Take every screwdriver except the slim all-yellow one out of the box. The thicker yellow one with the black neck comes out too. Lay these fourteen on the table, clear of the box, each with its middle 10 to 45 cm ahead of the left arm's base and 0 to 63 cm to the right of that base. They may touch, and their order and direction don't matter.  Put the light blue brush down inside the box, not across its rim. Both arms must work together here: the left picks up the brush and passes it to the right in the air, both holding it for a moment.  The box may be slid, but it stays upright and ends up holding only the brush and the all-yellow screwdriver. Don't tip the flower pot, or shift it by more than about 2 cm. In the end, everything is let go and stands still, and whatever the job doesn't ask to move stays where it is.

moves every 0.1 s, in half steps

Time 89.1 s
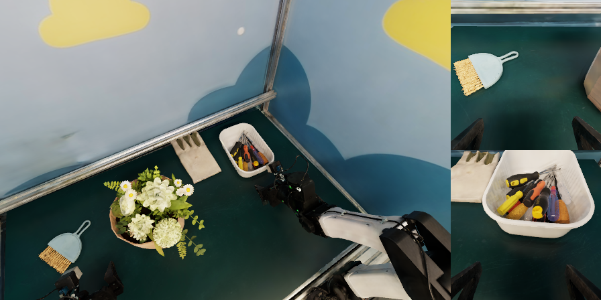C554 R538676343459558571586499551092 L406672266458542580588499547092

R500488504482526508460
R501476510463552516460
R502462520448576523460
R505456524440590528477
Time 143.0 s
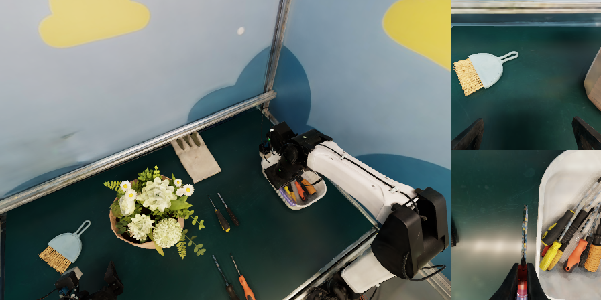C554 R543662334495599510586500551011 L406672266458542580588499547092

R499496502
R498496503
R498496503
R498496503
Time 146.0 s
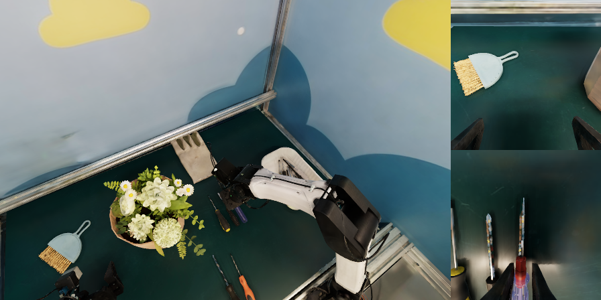C554 R508687329492598518586498551021 L406672266458542580588499547092

R504334505
R546336529501510503493
R596366546497520498493
R646432563488530493495
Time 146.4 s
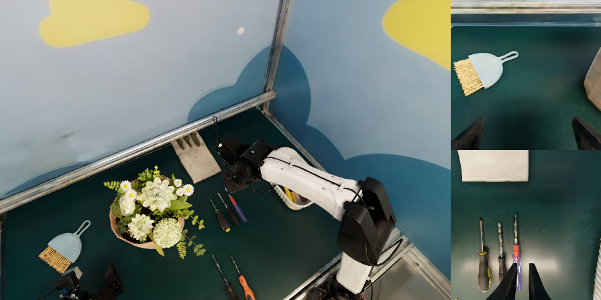C554 R513665337490597521590500543014 L406672266458542580588499547092

R661478570484532491500
R653496567484530495500
R640498569488526497500
R634500573488524500500
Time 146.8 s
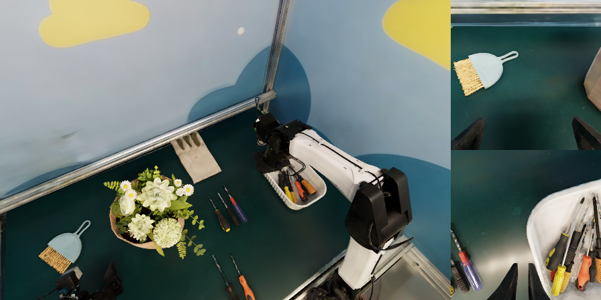C554 R540665350499599516597498522014 L406672266458542580588499547092

R630502579488524500500
R614504570490520501500
R598504559490518501500
R553500528492506502500
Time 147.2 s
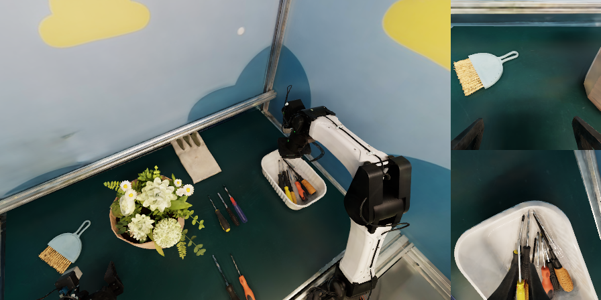C554 R561667364502599514600497505014 L406672266458542580588499547092

R518494508494498503500
R495492493496494502500
R489490491496494502500
R488490493498494503500
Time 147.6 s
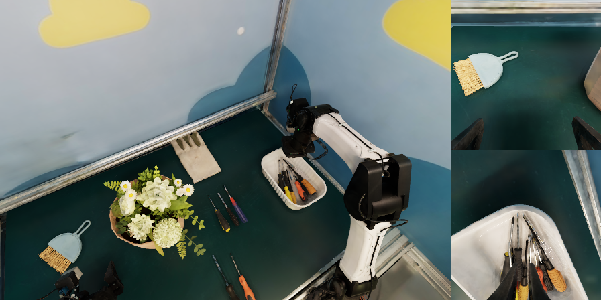C554 R563667365503599512600497505014 L406672266458542580588499547092

R488490493498494503500
R489492496498494503500
R492494498
R496496500
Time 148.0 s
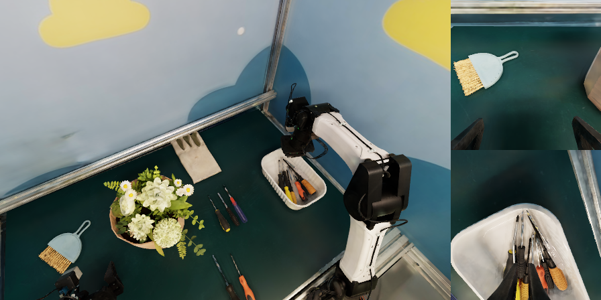C554 R562666364501599511600498507014 L406672266458542580588499547092

hold
hold
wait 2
R497530501500502500500
R494560499
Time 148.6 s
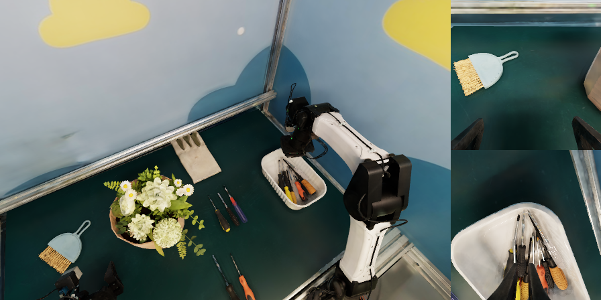C554 R561667364501599511600499508014 L406672266458542580588499547092

R495588497
R497600498
R498582508504504500500
R499562513506504501500
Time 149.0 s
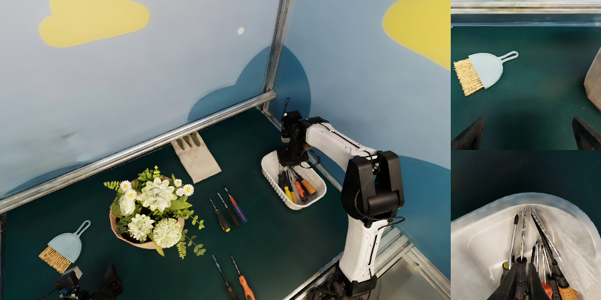C554 R561679361501600507600498509014 L406672266458542580588499547092

R498546515506504501500
R500540512506504501500
R501544505
R503548499
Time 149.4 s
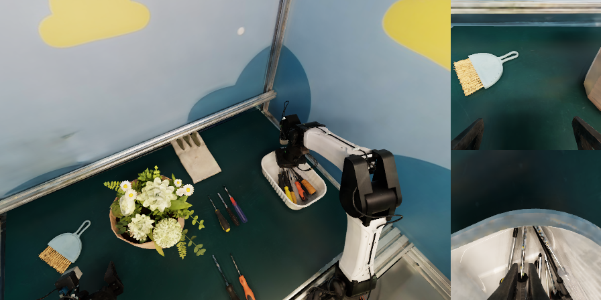C554 R561685363501599510600499508014 L406672266458542580588499547092

R503538499
R503528499
R503516499
R501512498
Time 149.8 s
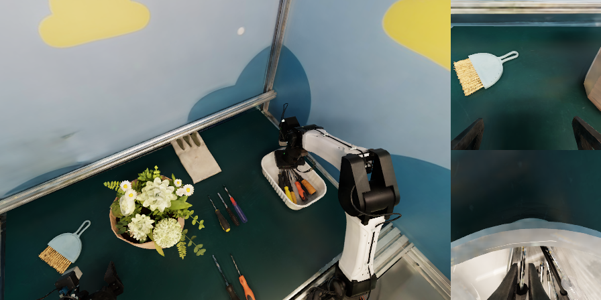C554 R560688364500599511600499508014 L406672266458542580588499547092

R503512495498504499494
R503512495498504499494
R503512495498504499492
R503510495498504499495
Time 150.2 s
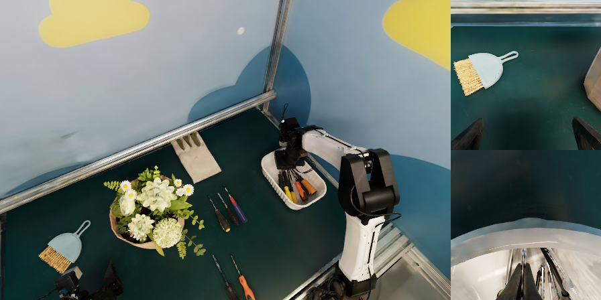C554 R560688364500599511600499506004 L406672266458542580588499547092

R506486497
R511464497
R511420497
R509378501
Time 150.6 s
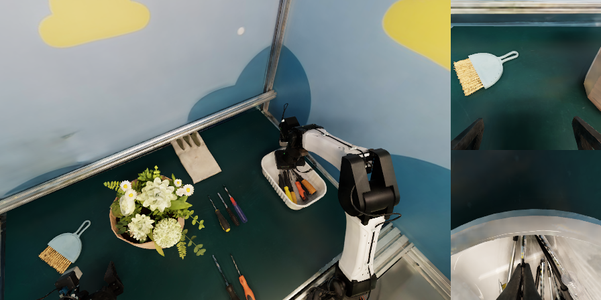C554 R560686363501600509600499506004 L406672266458542580588499547092

R502344497504496500497
R499330486504494500497
R477364436503474499497
R455404393500454500497
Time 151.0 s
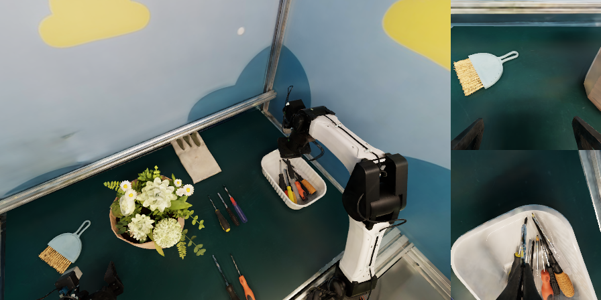C554 R558667362500599512599499511004 L406672266458542580588499547092

R434446358498440499497
R426466353498434499497
R433472380502440501497
R443472402505446503497
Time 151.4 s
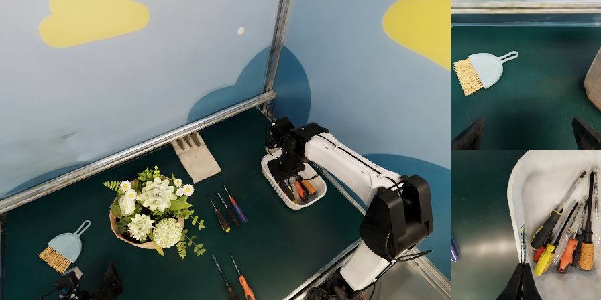C554 R547665338499600506591498542004 L406672266458542580588499547092

R467472446509466505497
R485472478509482505497
R497472501509492505497
R499474506509496505497
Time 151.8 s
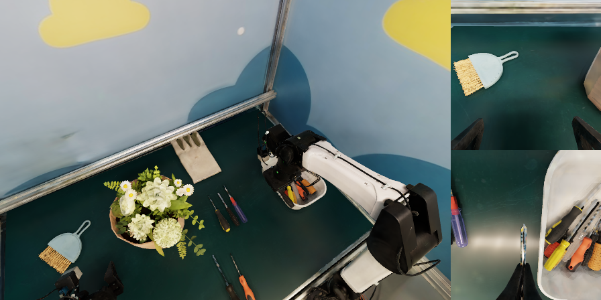C554 R543665333498600507586498551004 L406672266458542580588499547092

R501474505507496504497
R502474504507498504497
R501474503507498504497
R501478503
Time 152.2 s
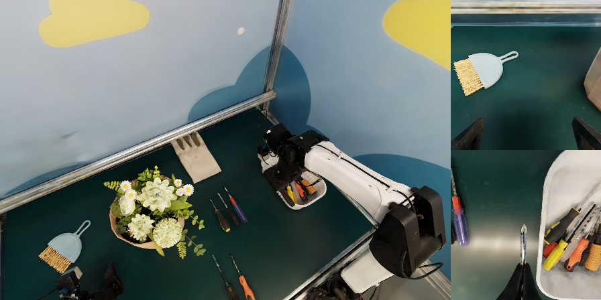C554 R543663333497600509585498553004 L406672266458542580588499547092

R502488501
R502496501
hold
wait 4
R461508500501502503497
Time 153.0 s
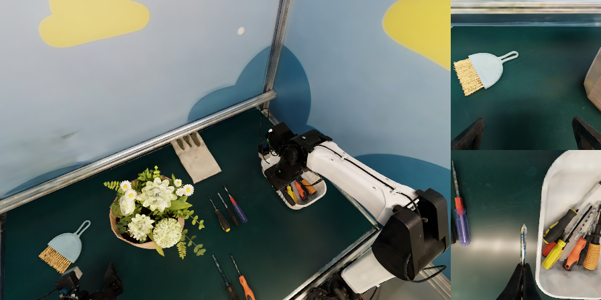C554 R543662333496599510585498553004 L406672266458542580588499547092

R425516498504502505497
R378532494508504507497
R344550491509506505497
R366580496509510505497
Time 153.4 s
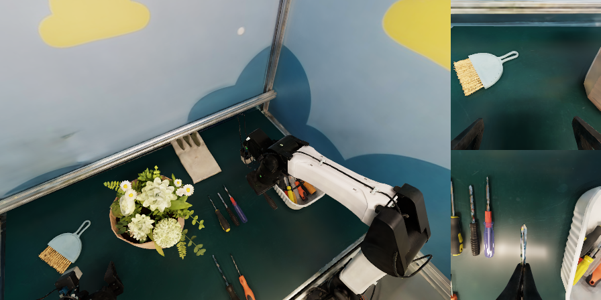C554 R525665331492599512583500555004 L406672266458542580588499547092

R398600505509514505497
R449614512508514502497
R480626514505514499497
R494614510504510498497
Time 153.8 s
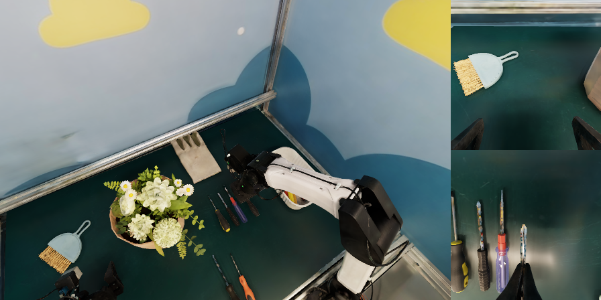C554 R516680330491599514585501552004 L406672266458542580588499547092

R496596511505506499497
R493562512506504501497
R494540510507504500497
R497528505
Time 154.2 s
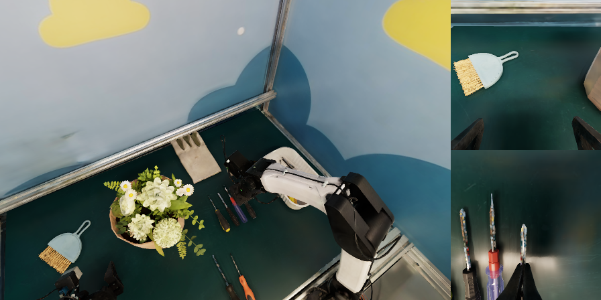C554 R515686332490598516586501551004 L406672266458542580588499547092

R503528499
R507530495499502495528
R508530493499502495528
R507494492497502494520
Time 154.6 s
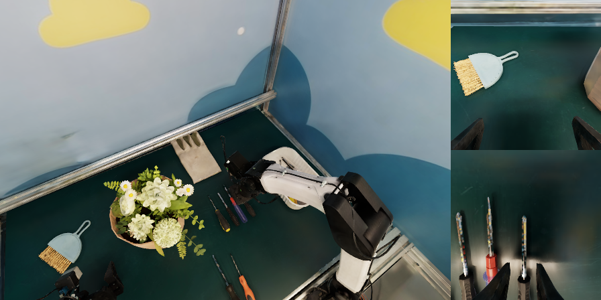C554 R515687332489598517586501550030 L406672266458542580588499547092

R506454494
R501394498
R499348502
R538344518501516503494
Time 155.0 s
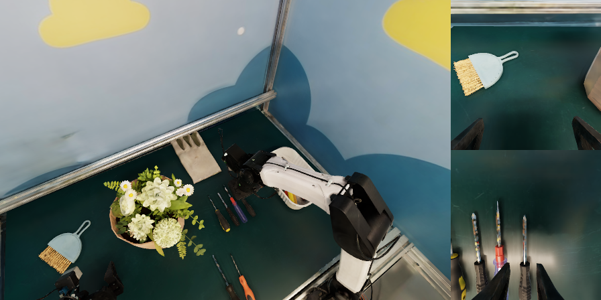C554 R514676334491598517587500549029 L406672266458542580588499547092

R582360526497532501494
R630422538489550498500
R656470551486562496500
R657496552485566498500
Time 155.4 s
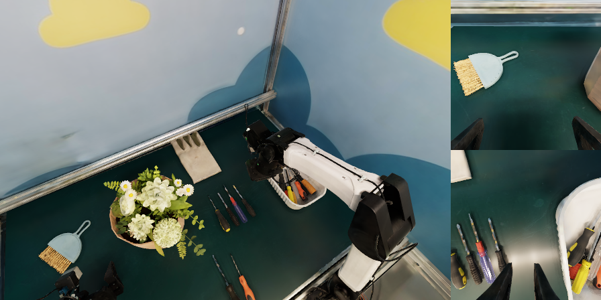C554 R532665343495599516597500525025 L406672266458542580588499547092

R648502551486566501500
R626504543486558504500
R605506538488550505500
R557504521491530504500
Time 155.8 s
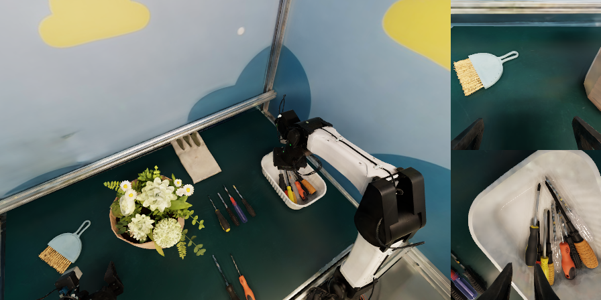C554 R554667351501599512600500493025 L406672266458542580588499547092

R520496509495516504500
R500490500498506503500
R493488500
R493486500
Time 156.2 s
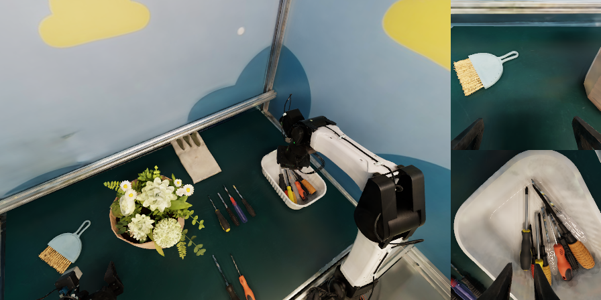C554 R557667352501599511599501488025 L406672266458542580588499547092

R493488500
R494490499
R496496495
R498498496
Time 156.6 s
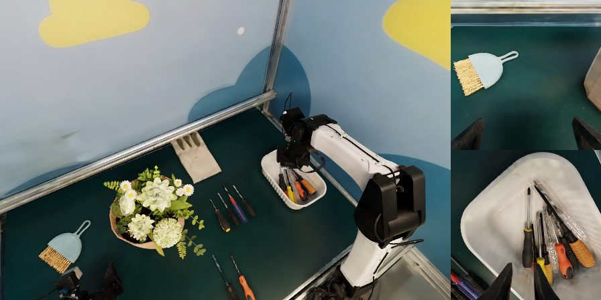C554 R556666353499599511599502488025 L406672266458542580588499547092

hold
hold
hold
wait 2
R506516522501498498492
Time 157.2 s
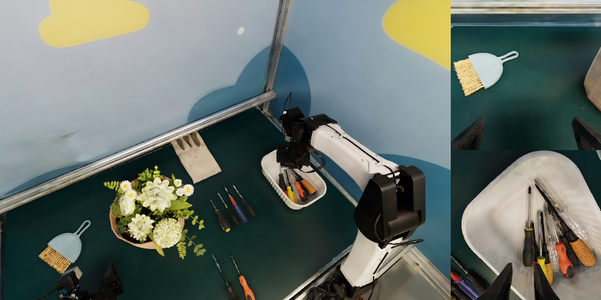C554 R556666352499599511599502488023 L406672266458542580588499547092

R511530541500498496492
R515550557500498496493
R520558565501496494500
R523564548503498495500
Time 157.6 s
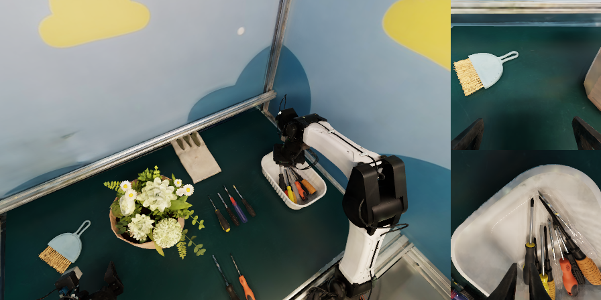C554 R555674358500600508599500490015 L406672266458542580588499547092

R520566533505498496500
R515548518506498497500
R514536508505498496500
R514526508
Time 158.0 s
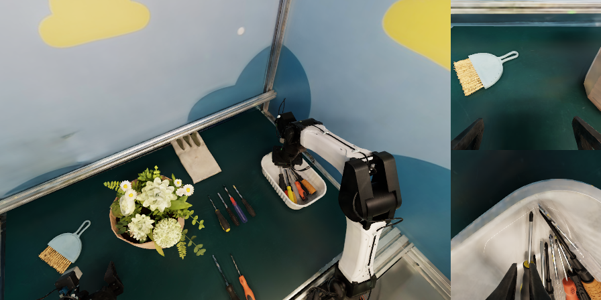C554 R556680361500600510600501490015 L406672266458542580588499547092

R515522506
R515526502
R515532497
R514542496
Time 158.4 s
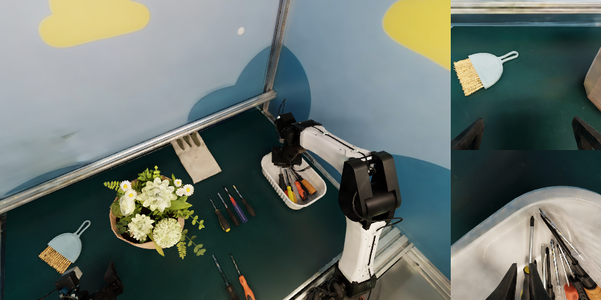C554 R556681362500599511600501490015 L406672266458542580588499547092

R512546495
R511550497
R513550498
R513536501
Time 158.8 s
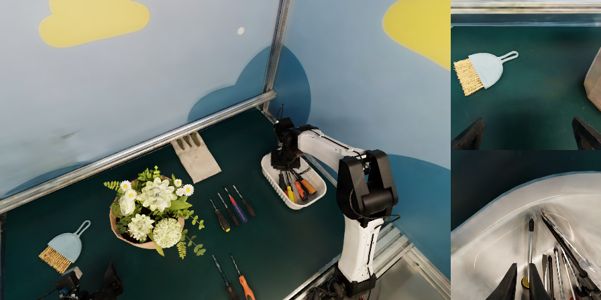C554 R556686361501599510600500490015 L406672266458542580588499547092

R513526501
R513520501
R513520501
R513520501
R513520501
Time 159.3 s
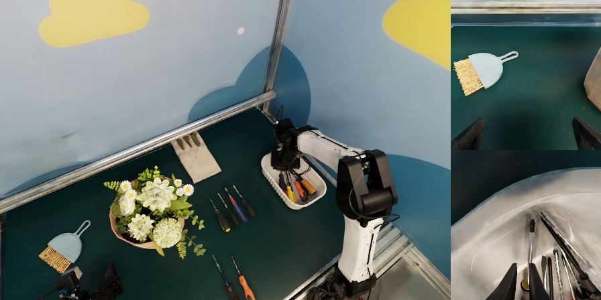C554 R556687361501599510600500490015 L406672266458542580588499547092

R511518502
R509518501
R509518501
R507518500
R507518500
R507518500
R507518500
R507518500
R507518500
R507518500
R507518500
R503494499
R500470500
R510470499
R522470501
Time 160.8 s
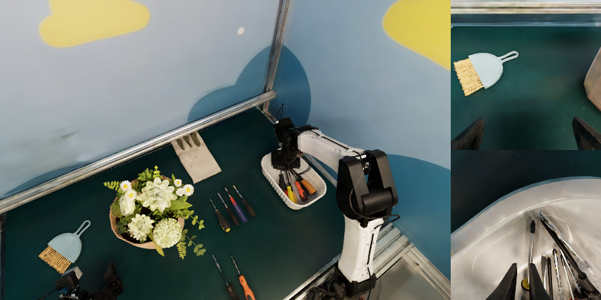C554 R556686362501599511600500490015 L406672266458542580588499547092

R522478499
R517484498
R510492499
R505502499
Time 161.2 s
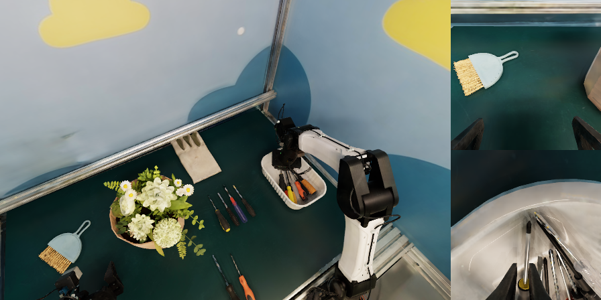C554 R557686362502599510600499490015 L406672266458542580588499547092

R506508494
R505514496
R506514497
R505512499
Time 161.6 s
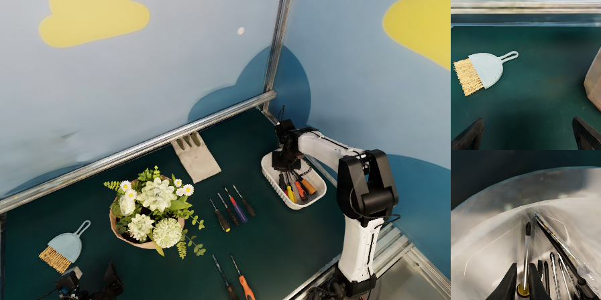C554 R557688361501599511600500490015 L406672266458542580588499547092

R506508497
R506506497
R507502495
R506502494
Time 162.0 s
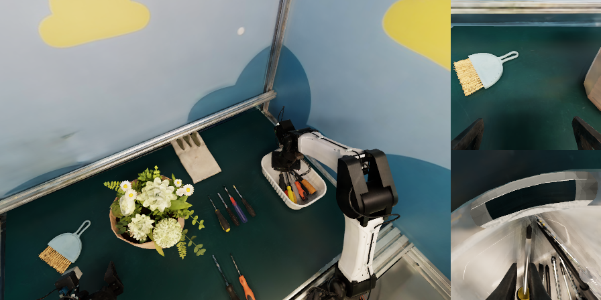C554 R557689362501599511600500490015 L406672266458542580588499547092

R506502494
R507502492
R506502494
R506500494
R505500496
R505500496
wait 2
R503498499500500500493
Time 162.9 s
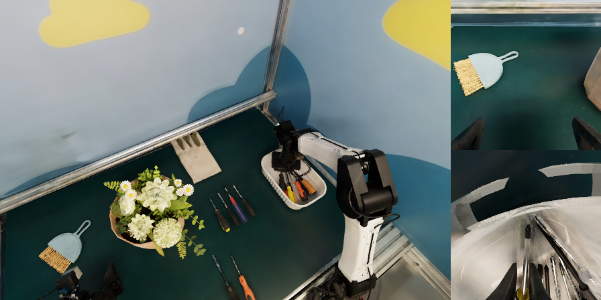C554 R558689362502599511600499491013 L406672266458542580588499547092

R503498499500500500493
R503498499500502500491
R503500499500502500493
R501478498
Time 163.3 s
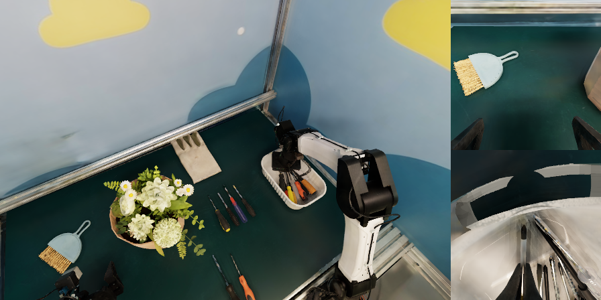C554 R558689362502599511600499491004 L406672266458542580588499547092

R501458498
R501424498
R500390504
R494354510505500503497
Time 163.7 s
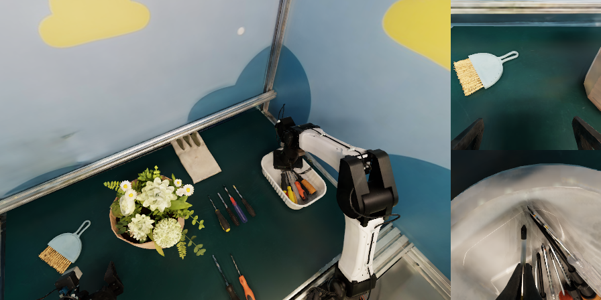C554 R559684361504600507600497491004 L406672266458542580588499547092

R493332505507500504497
R474356462507476504497
R458390416503450502497
R441434374499426502497
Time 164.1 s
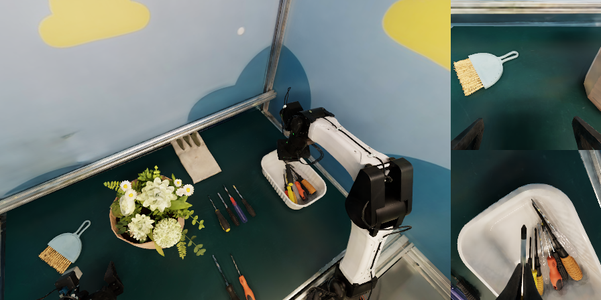C554 R557665356502599511600497501004 L406672266458542580588499547092

R420464359499408502497
R418478374501410505497
R424480396504416509497
R446476446507444511497
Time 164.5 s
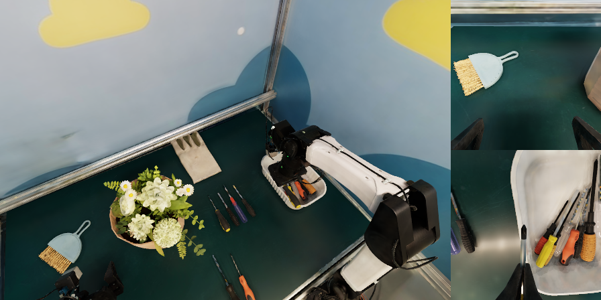C554 R548664335501600506590497543004 L406672266458542580588499547092

R463476481509468512497
R473478503509484512497
R478480506508492509497
R480480502506494510497
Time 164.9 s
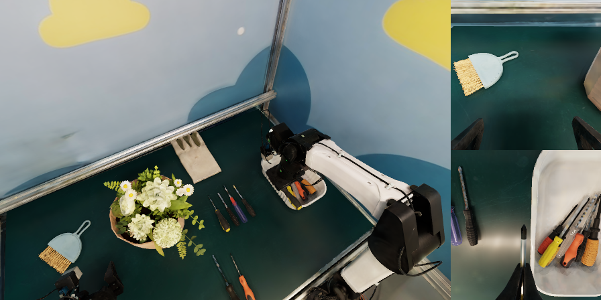C554 R546664334500600507586497550004 L406672266458542580588499547092

R483480502506496510497
R483480502507496508497
R487482502505498507497
R490488501
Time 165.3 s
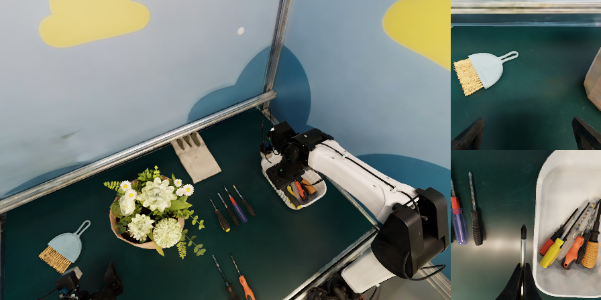C554 R545662334496600509586499552004 L406672266458542580588499547092

R493496500
R495498501
R496498502
R498498503
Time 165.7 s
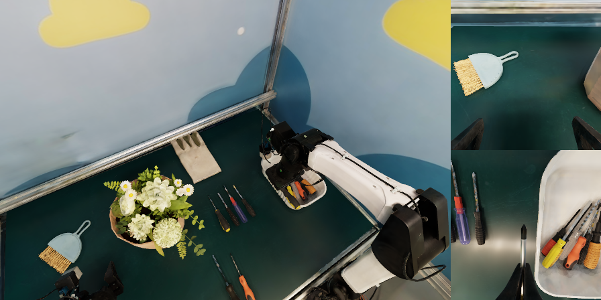C554 R544662333495600509585500552004 L406672266458542580588499547092

R500498504
R500498504
hold
hold
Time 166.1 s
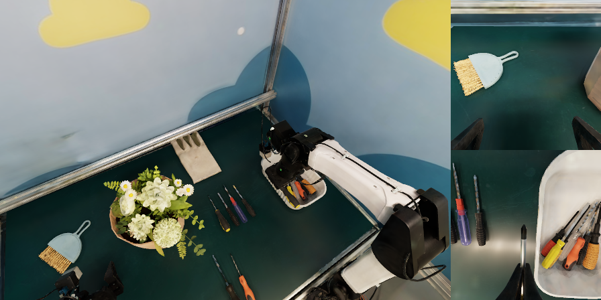C554 R543661334495599509585500552004 L406672266458542580588499547092

R503504499
R503504499
R503504499
R486508464
R471512430499502502497
R452520380
